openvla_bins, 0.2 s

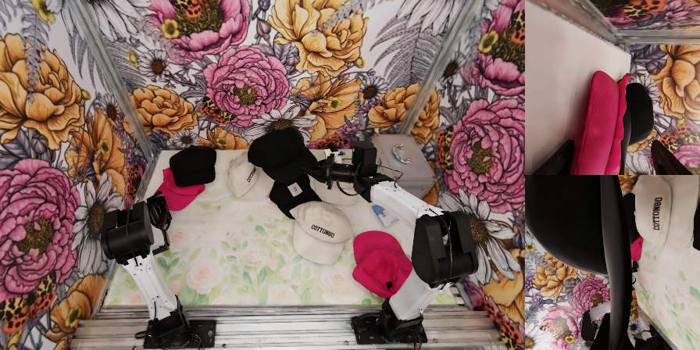R 143 -20 835, -91 -11 40, 18 77 61, 5. L -400 102 1005, -20 -51 84, -6 -84 -53, 70. Camera 866, -1 -65 -76

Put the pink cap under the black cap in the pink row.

128 128 128 128 128 128 0 128 128 128 128 127 126 166
